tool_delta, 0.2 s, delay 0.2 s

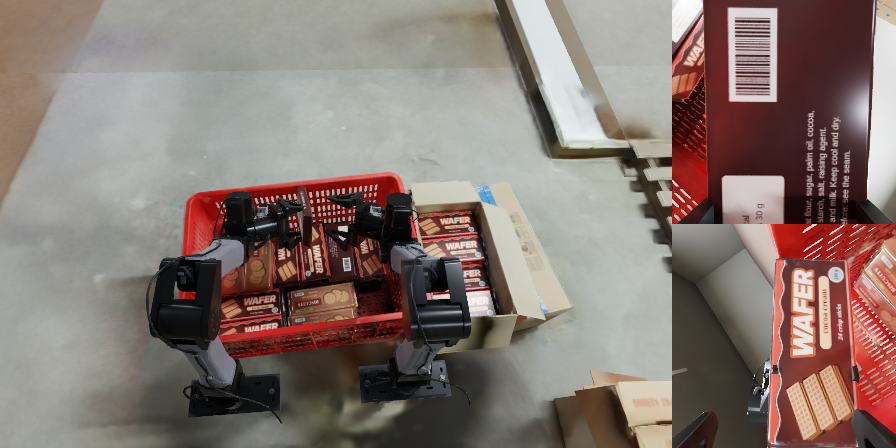R -21 834 469, -88 20 42, -8 83 -55, 92. L -92 867 475, 85 34 40, 5 -81 59, 74. Camera 1294, -1 88 47, 100 1 0

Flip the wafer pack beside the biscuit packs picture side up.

R492501506500498498501 L489524498493490507494
